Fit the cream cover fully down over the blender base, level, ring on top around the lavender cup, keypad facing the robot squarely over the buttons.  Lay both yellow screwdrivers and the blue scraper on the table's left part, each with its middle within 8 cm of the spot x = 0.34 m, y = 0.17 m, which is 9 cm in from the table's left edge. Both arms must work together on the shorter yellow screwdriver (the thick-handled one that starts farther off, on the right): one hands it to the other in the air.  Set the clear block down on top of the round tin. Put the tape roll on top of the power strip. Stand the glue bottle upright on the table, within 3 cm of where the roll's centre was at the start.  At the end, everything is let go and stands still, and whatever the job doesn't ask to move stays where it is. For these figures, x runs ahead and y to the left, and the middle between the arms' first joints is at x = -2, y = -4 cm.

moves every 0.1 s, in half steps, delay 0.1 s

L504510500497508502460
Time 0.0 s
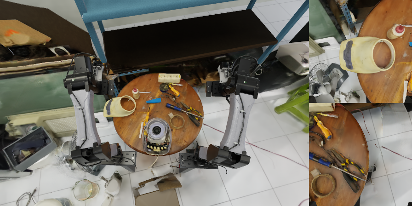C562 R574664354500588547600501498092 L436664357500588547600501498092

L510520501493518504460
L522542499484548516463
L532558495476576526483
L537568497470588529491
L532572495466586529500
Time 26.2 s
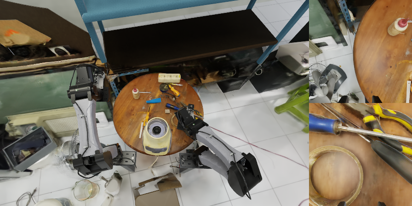C562 R547727337512587548598499478033 L436673353501587549600500498025

R487550556509492508500
R490540538505494504500
R496534521499496503500
R493518516
R494510513
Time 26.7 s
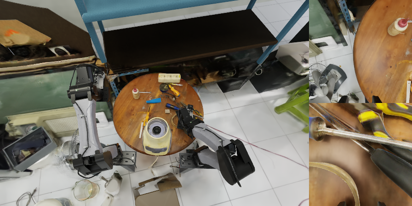C562 R549737340514588545597497478033 L436673353501587549600500498025

R489504513503496505500
R489502513503496505500
R489502513502496503500
R489502513502496503500
R490500510500496504500
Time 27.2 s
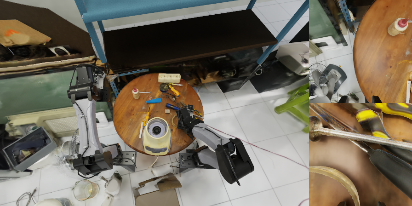C562 R549738340513588545597496478033 L436673353501587549600500498025

R492498509503496505500
R493496508
R496496505
hold
hold
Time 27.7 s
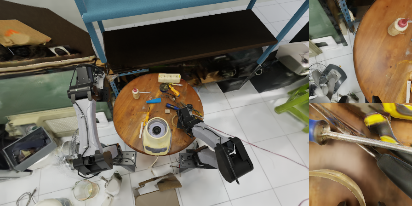C562 R548737342511588546598499480033 L436673353501587549600500498025

hold
R500498500500500500467
R500498500500500500467
R500498500500500500486
R502502496499500498492
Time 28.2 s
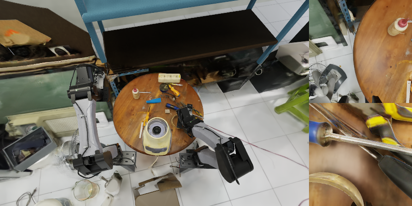C562 R547737342510588547598500480008 L436673353501587549600500498025

R502502496499500498492
R502502496499500498492
R500484493
R500468488
R501434490496502498492
R499402498494502497492
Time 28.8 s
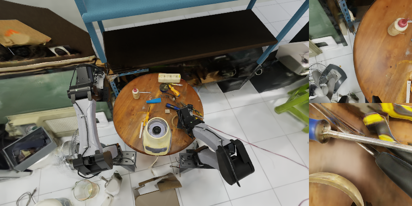C562 R548734340510588546598499480008 L436673353501587549600500498025

R488404563500504500492
R482428612504508502492
R490468633496512498492
R493488638494512497492
R489480645499512498492
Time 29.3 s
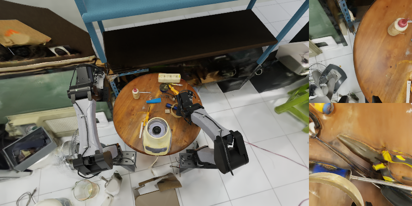C562 R546722362515589543596497473008 L436673353501587549600500498025

R486472651503514501492
R486476654503514501492
R490482647499516498492
R494488640496516498492
R494492637494516497492
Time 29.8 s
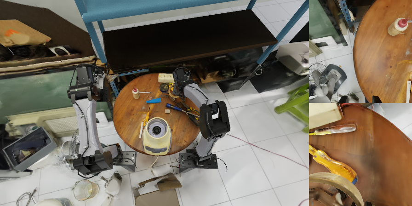C562 R543718392517588545594499467008 L436673353501587549600500498025

R497498634494516497492
R498504631494516497492
R501532608497512499492
R503554589502510499492
R508572546499508498492
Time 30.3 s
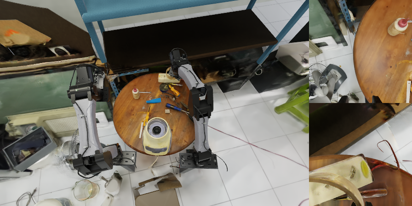C562 R540718420518587547593501463008 L436673353501587549600500498025

R506572531
R506556518499504498492
R506548510499504498492
R506542506496504498492
R506540503496506498492
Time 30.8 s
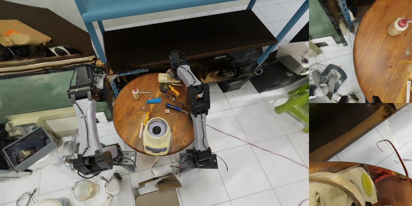C562 R541726422519588544592499462008 L436673353501587549600500498025

R504536502496506498492
R505530504
R505526504
R505526504
R505520504
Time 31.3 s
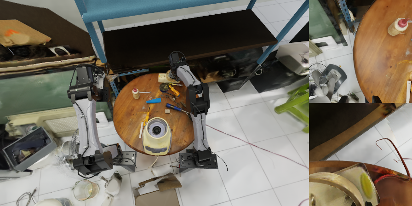C562 R541728421520588543592498461008 L436673353501587549600500498025

R503514505
R503512505
R504512502
R503512498
R502512496
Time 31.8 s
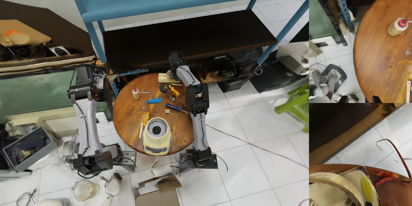C562 R541728423520588544592499460008 L436673353501587549600500498025

R502512496
R502512496
R502512496
R502512496
R502512496
R503512494
R503512494
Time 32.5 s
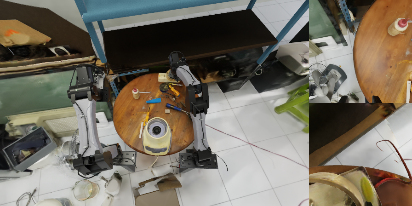C562 R541728423520587544591499459008 L436673353501587549600500498025

R503512494
R503512494496498498540
R503512494496498498540
R500506493497498499529
R491502492496496505500
R490504490496496505500
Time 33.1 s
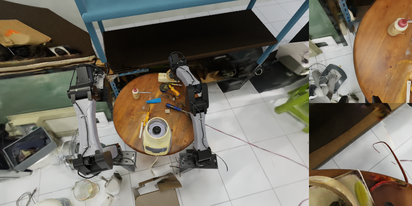C562 R543729423524587544591497458047 L436673353501587549600500498025

R490504490496496505500
R491504492496496505500
R490486483496496505500
R488470475496496505500
R472436447494494506500
R458402425491492505500
R438388397495480507500
R421376388504470511500
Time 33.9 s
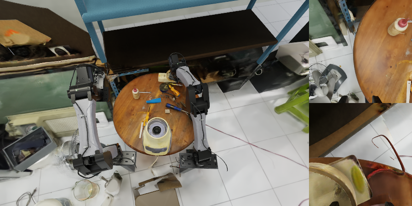C562 R540729415522590538592494462047 L436673353501587549600500498025

R424392373509464516500
R431410374512462516500
R439438371509460516500
R438454374508460514500
R437458375508460514500
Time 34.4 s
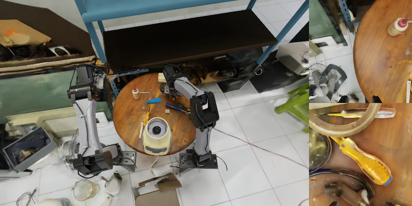C562 R530726381511595530598494483047 L436673353501587549600500498025

R437458375507462517500
R446456391509468516500
R454458404509474516500
R469458442513482514500
R478456471513490511500
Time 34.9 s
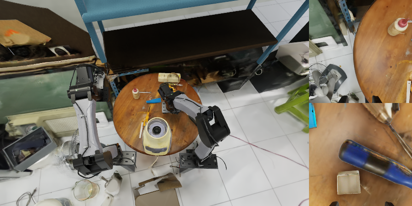C562 R524729354504597524600495504047 L436673353501587549600500498025

R481454499516496512500
R480452509516496512500
R482452513516498512500
R482450513517498513500
R480450514517498513500
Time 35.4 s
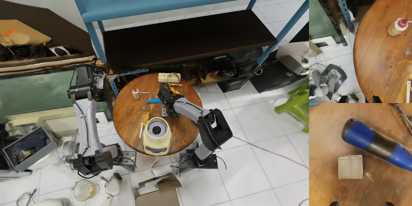C562 R524729353504597524600494505047 L436673353501587549600500498025

R480450514517498513500
R483456515516498512500
R486468513511498507500
R490482510507500505500
R492490507
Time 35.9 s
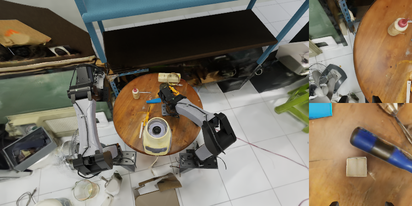C562 R522724353500595530600498506047 L436673353501587549600500498026

R495492507
R497492506
R497492506
R499494505
R499494505
R499494505
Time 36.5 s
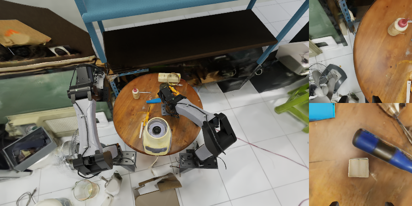C562 R522724354499595531600499506047 L436673353501587549600500498026

R499496503
hold
hold
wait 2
R492508518506500503495
R483516538514500508495
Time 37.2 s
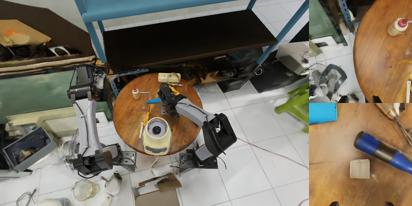C562 R521723355498595532600500506046 L436673353501587549600500498026

R481540543513498506500
R487568538508498502500
R502592520498498497500
R512600505491498492500
R519584493488498491500
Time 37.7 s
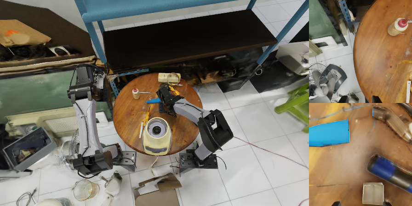C562 R517729361494592539600504506043 L436673353501587549600500498026

R524572486487500489500
R524558481487498489500
R521550481488498491500
R520544483488498491500
R522542482488498491500
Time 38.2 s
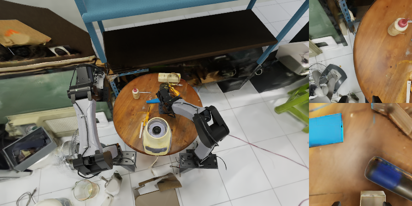C562 R517733362495592538600503506043 L436673353501587549600500498026

R521542481488498491500
R521540481489498493500
R518536483491498492500
R512522488494498494500
R502508496
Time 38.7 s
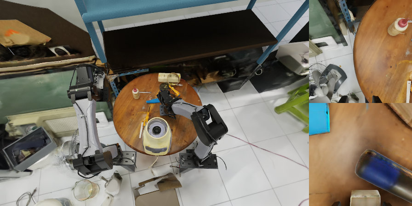C562 R520738360498594533600499507043 L436673353501587549600500498026

hold
hold
hold
R500498500500502500469
R500498500500502500469
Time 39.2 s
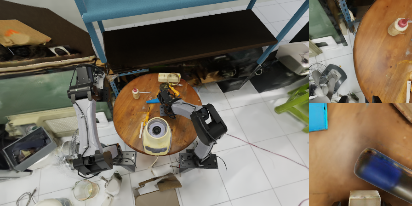C562 R520738360498594533600499507029 L436673353501587549600500498026

R500498500500500500483
R500498500500502500483
R500498500500502500484
hold
R500482496
R499468491
R506444478499506498490
R513422471500510496490
R509402504505524497490
R506398538510536497490
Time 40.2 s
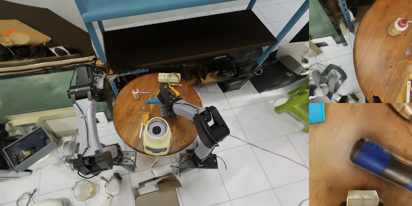C562 R521732357500595532600498504029 L436673353501587549600500498026

R505422588513554495490
R507450619512564493490
R508480634507570489490
R515488637506572490490
R511482635508568491490
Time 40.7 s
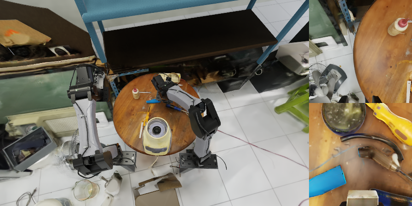C562 R516722386514591539594500467029 L436673353501587549600500498026

R507480632509562492490
R504508611509546495490
R505540588506532499490
R513560543500516496490
R513562522497506495490
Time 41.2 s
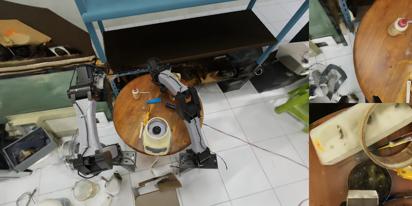C562 R514727406522589540585503448029 L436673353501587549600500498026

R515544505497502495490
R515536498496502493490
R516528495494502494490
R512522497497502495490
R512518497497502495490
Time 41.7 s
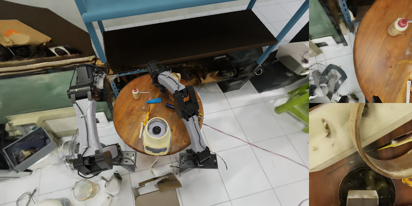C562 R514731406522590538585501448029 L436673353501587549600500498026

R512516500497502495490
R512514500
R512514500
R510510501
R507506500
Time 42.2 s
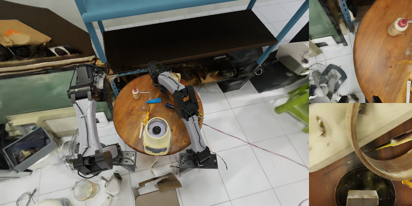C562 R515733406523590537585500447029 L436673353501587549600500498026

R505500501
R503496501
R501496502
hold
hold
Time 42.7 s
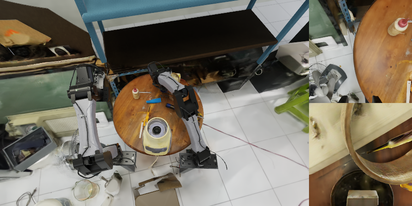C562 R516733406525590537585499447029 L436673353501587549600500498026

hold
R498496501
R498496501
R498496501
R498496501
R499496503501500502514
R498496501501500502513
R498496501501500502510
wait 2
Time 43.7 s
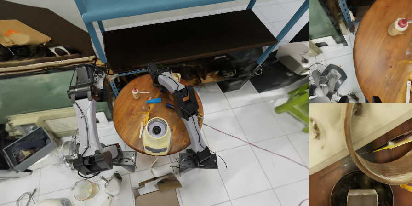C562 R516733406525589537585499447041 L436673353501587549600500498026

hold
R494484494
R491470489
R480428489509494499500
R468390489515488498500
R487356510539470496500
R503328533563450493500
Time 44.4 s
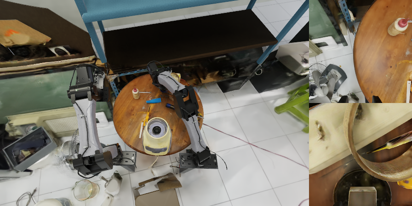C562 R515724405523587544588500453041 L436673353501587549600500498026

R538352538573436490500
R554384549578430487500
R575426549572432481500
R577448541569432479500
R561458525557436483500
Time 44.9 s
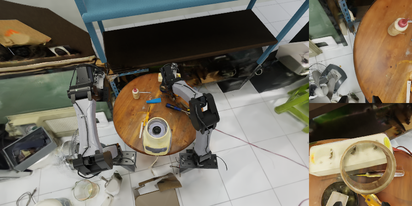C562 R532717405513570571599499483041 L436673353501587549600500498026

R548456516552442486500
R529462506537460492500
R517478493522476499500
R495472496517484502500
R484466500516488504500
